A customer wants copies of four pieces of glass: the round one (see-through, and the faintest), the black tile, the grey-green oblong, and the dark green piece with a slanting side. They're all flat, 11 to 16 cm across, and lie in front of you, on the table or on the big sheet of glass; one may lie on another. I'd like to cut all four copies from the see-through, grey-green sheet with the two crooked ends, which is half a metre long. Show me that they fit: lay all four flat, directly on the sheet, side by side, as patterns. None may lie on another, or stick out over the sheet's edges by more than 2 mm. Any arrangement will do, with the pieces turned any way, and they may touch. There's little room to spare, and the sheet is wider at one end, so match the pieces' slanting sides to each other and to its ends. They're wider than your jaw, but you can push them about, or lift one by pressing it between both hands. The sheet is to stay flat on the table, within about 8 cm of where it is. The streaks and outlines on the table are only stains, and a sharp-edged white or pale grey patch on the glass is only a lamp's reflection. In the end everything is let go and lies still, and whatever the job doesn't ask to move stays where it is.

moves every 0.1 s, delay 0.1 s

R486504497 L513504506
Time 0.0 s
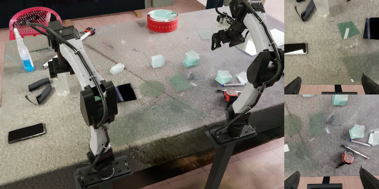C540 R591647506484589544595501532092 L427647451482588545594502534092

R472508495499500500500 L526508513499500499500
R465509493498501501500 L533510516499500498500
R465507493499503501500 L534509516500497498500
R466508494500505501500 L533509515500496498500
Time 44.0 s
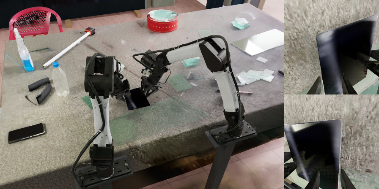C540 R502711493458590492585543530030 L482711486540590518589457516031

R495471449497490511500 L539478469503502489500
R497472447498491512500 L540479467504502489500
R495473451497491511500 L538479471504503489500
R495472451497491511500 L537478471504502489500
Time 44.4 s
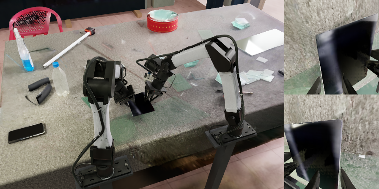C540 R506711483458591491584542534030 L488711476539590519589458519031

R497474450496492512500 L538479470505501489500
R500475443495491511500 L541480464504502489500
R500475444495491511500 L540479464504501488500
R498475449495492512500 L537479469504501488500
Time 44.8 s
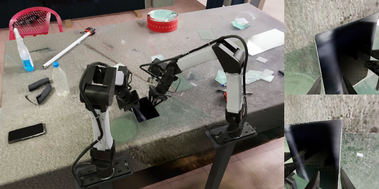C540 R511711474459591490583541538030 L493711466538590521588458522031

R497475451495492512500 L535479472504501488500
R494488461494494509500 L529491482502502489500
R491501469494495506500 L524502490499503490500
R489505475494496506500 L520505495500504491500
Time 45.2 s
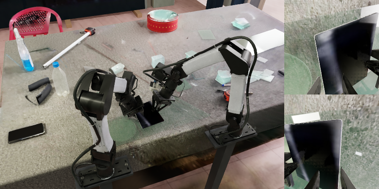C540 R515712467460591489582541540030 L497712458537590522587458525031

R489506476493496506500 L519507496500505492500
R489504476493496506500 L518504495501505492500
R489503477493496506500 L518503496501505492500
R490501477494496506500 L517501496501505492500
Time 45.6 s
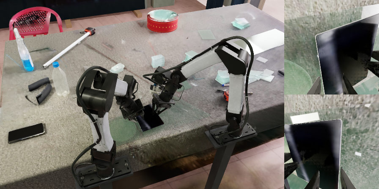C540 R515717467460591489582540540030 L497717458537591521587458527031

R490500477494496506500 L517500496501505492500
R490496478494496506500 L517496496502505492500
R490494478494496506500 L517493496502505492500
R495496482495497504500 L511495495500503494500
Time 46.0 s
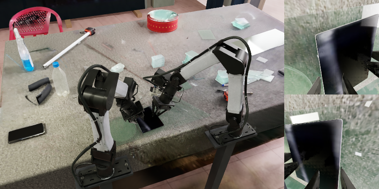C540 R515720467460591489582540540030 L497719458537591521587458527031

R500500485495499502500 L505499493499502496500
R504503490496501500500 L500501493498500498500
R508505494496502499500 L494503493498499499500
R509505495496502499500 L493503493498498499500
R509505495496502499500 L493503493497498499500
R504492497498502501500 L496491499501499499500
R499479499500502504500 L497478505504499498500
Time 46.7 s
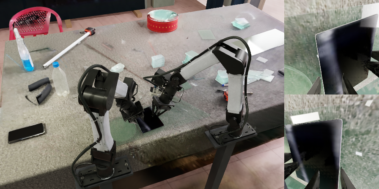C540 R515720467460591488582541539030 L497720457537590520587458527031

R499470500500502504500 L496471506505498499500
R498462502500503505500 L495464508506498498500
R498465502500502505500 L493470505504498499500
R501474500500501504500 L492479501502499499500
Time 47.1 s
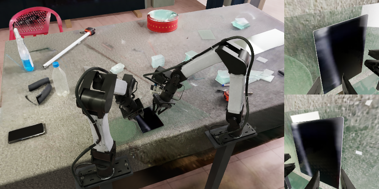C540 R515715467460591488582541539030 L497714457538590520586458528031

R505483497499501501500 L492485498501500500500
R507485496498500501500 L492486498502501500500
R506483497498500501500 L492484499503502500500
R503483499 L493484501503502499500
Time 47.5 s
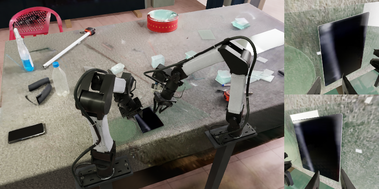C540 R517713466462592486584540537030 L495712455537591517586459530031

R500483499501499504500 L495486503504502499500
R499484499501499504500 L496488504505502499500
R500485499501499504500 L496489503504501500500
R500486499501500504500 L496489503504501500500
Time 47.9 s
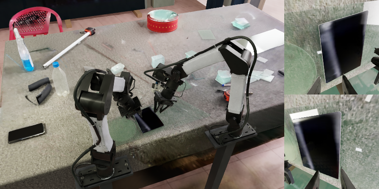C540 R518713466463592485584540537030 L495711455538591516586459529031

R500486500501500503500 L496489503504500500500
R501489499 L497491503504500500500
R501495500 L498495502
L498498500
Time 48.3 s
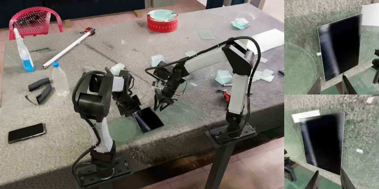C540 R517709466460591486583542538030 L494709455539590519586457527031

hold
hold
hold
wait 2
R508500513501500500532 L502500510
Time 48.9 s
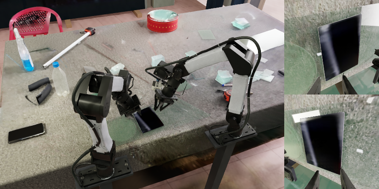C540 R518709466460591485583542538030 L494708455538590519586457527031

R516500525501501499532 L504500520500499500500
R520500533501500499514 L505502526
R519500534502499499500 L505507525498497501500
R518500535502497499500 L505508526498497501500
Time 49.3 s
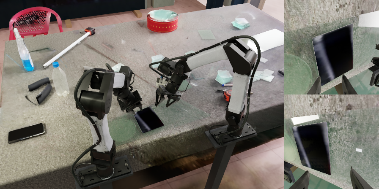C540 R524709474462591487585541534062 L495707462539590521586457526031

R518503533502497499500 L505506527498497500500
R519507534501497498500 L505507528498496500500
R521511532500497496500 L505507527498496501500
R520513532499497496500 L505508526498496501500
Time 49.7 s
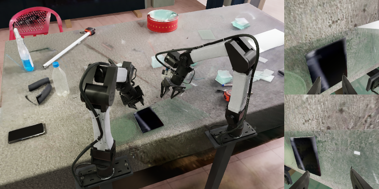C540 R530706487461592490585540534062 L497706471539590522586456527031

R520513533500496497500 L505508526498496501500
R520512534500496497500 L506509526497496501500
R520513532499497497500 L506510525496496501500
R519513533499497497500 L506511524496496501500
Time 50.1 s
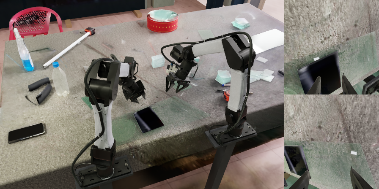C540 R538707499464593492586537534062 L499705480539589524585455528031

R520513533499497496500 L506511523496496501500
R520513532499497496500 L506512523496496502500
R520514533499497497500 L506512523496496502500
R521515534499498496500 L506512523497496502500
